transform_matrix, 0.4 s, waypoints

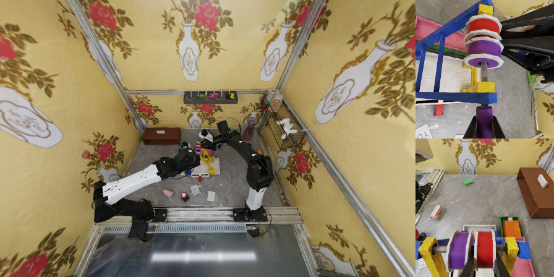R 350 -11 257, -1 90 -44, 100 1 0, 20. L 247 8 256, 62 -43 -65, 3 -82 57, 15. Camera -134 -53 893, 65 0 -76, 0 -100 -1
right matrix: -0.001 1.000 -0.009 0.350 0.444 0.009 0.896 -0.011 0.896 -0.004 -0.444 0.257; gripper: 0.020
left matrix: 0.781 0.034 0.623 0.247 0.376 -0.822 -0.428 0.008 0.498 0.569 -0.655 0.256; gripper: 0.015

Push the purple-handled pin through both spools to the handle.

right matrix: 0.001 1.000 -0.010 0.350 0.444 0.009 0.896 -0.011 0.896 -0.006 -0.444 0.257; gripper: 0.032
left matrix: 0.782 0.028 0.622 0.251 0.372 -0.823 -0.430 0.009 0.500 0.567 -0.654 0.256; gripper: 0.000
